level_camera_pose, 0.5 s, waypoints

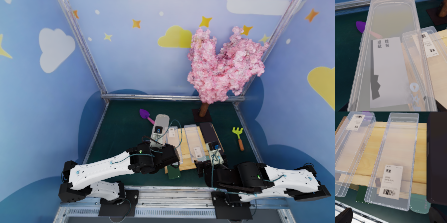R 186 626 237, -29 65 70, 95 9 30, 92. L -38 615 309, 4 63 77, 99 8 -11, 75. Camera 899, 2 77 64, 100 -2 0
R547657309471565570595509530092 L490654327504563577599508489075

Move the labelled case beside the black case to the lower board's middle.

R546657309474563573595505530092 L490653329508563577599501489060
